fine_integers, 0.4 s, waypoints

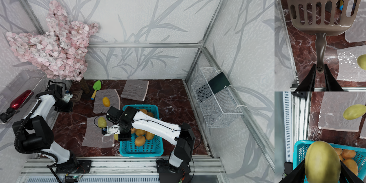R 140 3 178, 1 20 -98, 99 16 5, 66. L 331 397 124, 21 1 -98, -2 -100 -1, 19. Camera -121 -78 894, 63 -1 -78, 0 -100 1
14035,291,17766,-19446,-23005,-2449,6571,33089,39672,12396,-31160,344,-3268,1885

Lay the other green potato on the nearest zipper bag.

16988,14617,16384,-19156,-22653,-4068,6010,33088,39691,12421,-31156,343,-3274,1394
